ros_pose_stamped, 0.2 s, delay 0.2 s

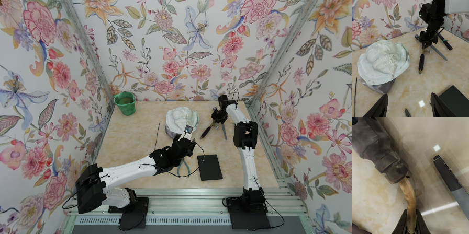R 555 -234 17, 21 17 -96, -60 -75 -27, 10. L 269 -2 243, 82 -39 -41, -45 -89 -6, 54. Camera -133 61 901, 64 0 -77, 0 -100 0
right_pose: {position: {x: 0.5549, y: -0.2341, z: 0.0167}, orientation: {x: -0.933, y: 0.331, z: -0.072, w: 0.119}}
right_gripper: {position: 0.0097}
left_pose: {position: {x: 0.2687, y: -0.0020, z: 0.2433}, orientation: {x: 0.813, y: -0.210, z: 0.533, w: 0.101}}
left_gripper: {position: 0.0542}

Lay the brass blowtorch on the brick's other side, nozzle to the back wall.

right_pose: {position: {x: 0.4861, y: -0.1941, z: 0.1321}, orientation: {x: -0.939, y: 0.314, z: -0.098, w: 0.098}}
right_gripper: {position: 0.0000}
left_pose: {position: {x: 0.2688, y: -0.0019, z: 0.2432}, orientation: {x: 0.814, y: -0.210, z: 0.533, w: 0.101}}
left_gripper: {position: 0.0546}
